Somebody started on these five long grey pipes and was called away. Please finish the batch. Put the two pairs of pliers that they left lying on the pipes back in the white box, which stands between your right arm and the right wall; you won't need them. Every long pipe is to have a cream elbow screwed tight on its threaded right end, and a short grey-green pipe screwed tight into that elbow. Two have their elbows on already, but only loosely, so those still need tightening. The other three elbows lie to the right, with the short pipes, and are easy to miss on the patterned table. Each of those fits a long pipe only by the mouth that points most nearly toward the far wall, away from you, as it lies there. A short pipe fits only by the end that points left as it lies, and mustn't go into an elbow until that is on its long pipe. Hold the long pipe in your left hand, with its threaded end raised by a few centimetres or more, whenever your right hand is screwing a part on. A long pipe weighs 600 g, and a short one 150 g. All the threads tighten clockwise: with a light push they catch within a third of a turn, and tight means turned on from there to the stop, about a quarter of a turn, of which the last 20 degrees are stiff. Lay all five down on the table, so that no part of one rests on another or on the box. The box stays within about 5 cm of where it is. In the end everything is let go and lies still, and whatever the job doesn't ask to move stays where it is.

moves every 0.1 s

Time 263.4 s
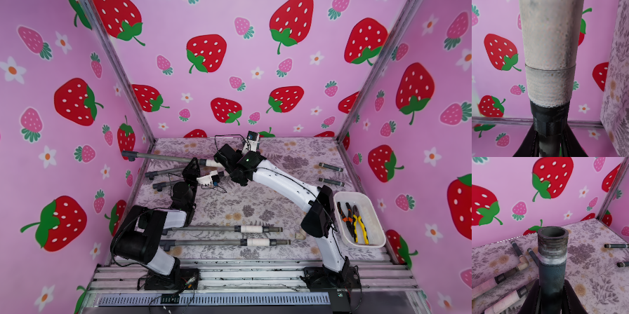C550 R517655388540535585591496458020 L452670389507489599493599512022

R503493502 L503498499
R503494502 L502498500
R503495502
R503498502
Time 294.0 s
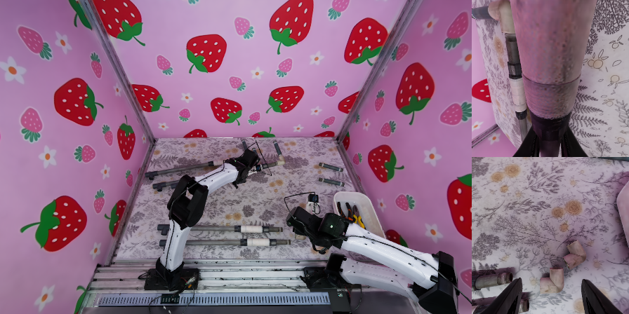C550 R564696329512581557598499480062 L493707396482580557520560423021

R498506496497498502500 L475498490495496512490
R498506496498498502500 L475499490495497511490
R499505496498498502500 L477500491496497511490
R499503497 L481500491496498510490
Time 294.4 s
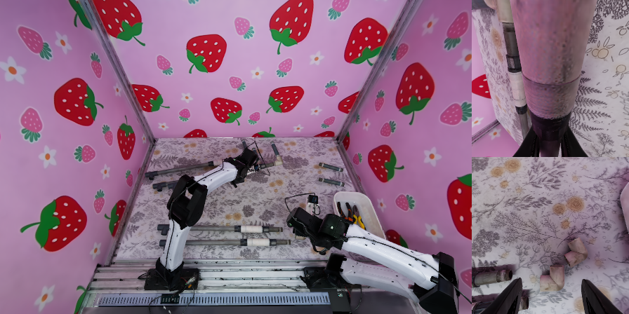C550 R564697328511582556598500481062 L490707396478580556519559422021

L486500491497499508490
L492500493497500506490
L496500495498500503490
L499500497
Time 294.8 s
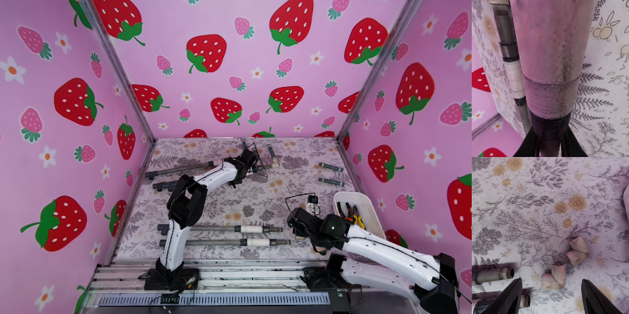C550 R563698328509583556598501482062 L486707394472580553517559421021

hold
hold
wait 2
R500509489 L501508500
R500518477 L501516499
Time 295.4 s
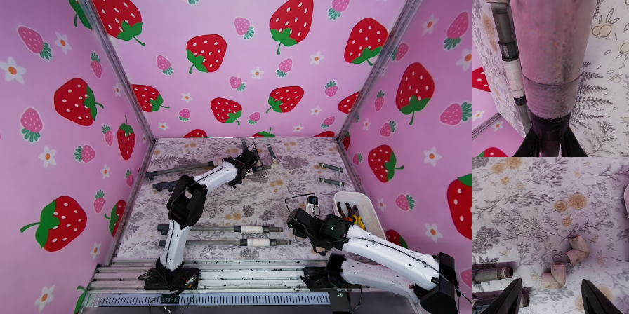C550 R563699326509583555599500484062 L486707394472580553517559421021

R500525467 L501524499
R504516476501504500500 L500525499
R508520490503507501500 L499530497
R509528502503508501500 L498532496
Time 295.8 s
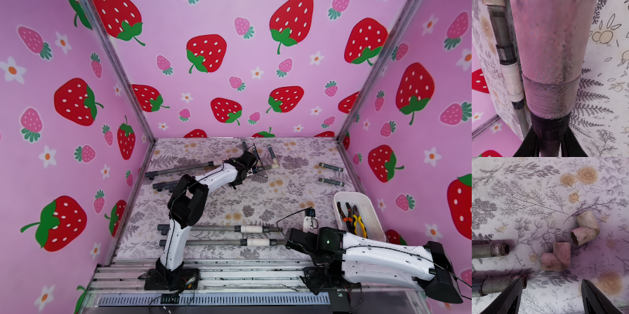C550 R562708318508584553599500486062 L487710395472579554517559421021

R508537504503506500500 L498532495499500500490
R501523506504504502500 L498531496
R495507507504503504500 L499528496
R493497507504502504500 L500526497
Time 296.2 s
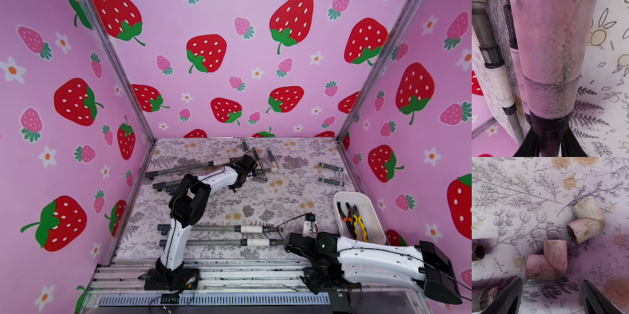C550 R564716318509584554599500484062 L486715394472580554517559421021

R497496505504502502500 L500525497
R499496504503502500500 L499524496
R501497503503502500500 L499523496
R501497503 L498520495
